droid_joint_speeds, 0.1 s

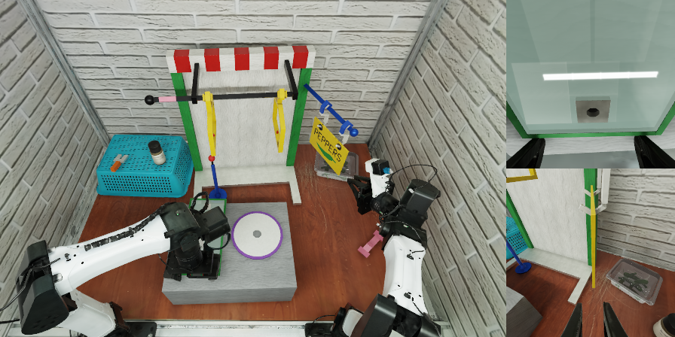R joints -29 66 45 -3 -53 -20, 350 -345 268, 87 43 -26, 45 -89 0, 19. L joints -56 88 74 -80 7 -56, 119 87 155, -14 -2 -99, -1 -100 2, 82. Camera -115 -57 903, 62 0 -78, 0 -100 1

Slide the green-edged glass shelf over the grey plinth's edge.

[0.00, 0.00, 0.00, 0.00, 0.00, 0.00, 0.77, 0.14, 0.10, 0.10, -0.03, -0.04, 0.23, 0.08]
